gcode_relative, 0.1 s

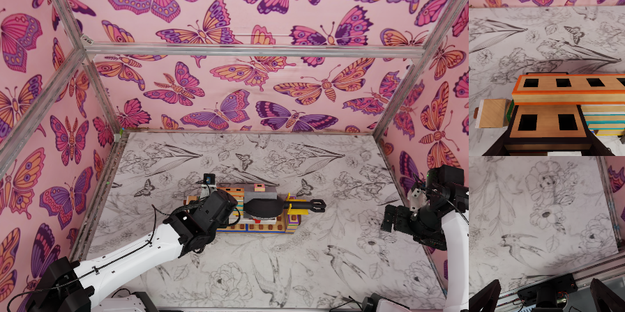R 184 -380 207, 18 -8 -98, -37 -93 0, 93. L 287 131 159, 75 -2 -67, -3 -100 -1, 63. Camera -116 71 879, 64 -1 -77, 0 -100 1

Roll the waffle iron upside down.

T1 G91 G1 X0.0 Y0.0 Z0.0 A0.0 B0.0 C0.0 S94.6
T2 G91 G1 X-2.1 Y0.1 Z-2.6 A0.0 B-4.3 C0.0 S61.2
